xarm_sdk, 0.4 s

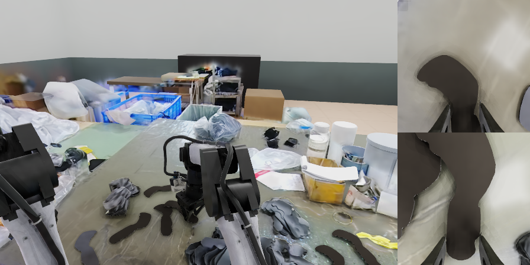R 428 86 18, 3 12 -99, 82 -56 -5, 37. L 228 463 24, 32 7 -95, 40 -91 7, 33. Camera -170 -83 560, 90 22 -37, 23 -97 0
right.set_servo_cartesian([427.6, 85.6, 18.1, -177.3, -6.7, 55.3])
right.set_gripper_position(345)
left.set_servo_cartesian([227.9, 462.9, 24.4, 175.8, -18.5, 25.1])
left.set_gripper_position(309)

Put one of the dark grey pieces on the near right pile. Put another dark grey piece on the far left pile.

right.set_servo_cartesian([352.0, 0.4, 114.5, -179.7, -10.9, 51.6])
right.set_gripper_position(212)
left.set_servo_cartesian([299.4, 396.7, 138.4, 179.2, -24.4, 20.9])
left.set_gripper_position(195)
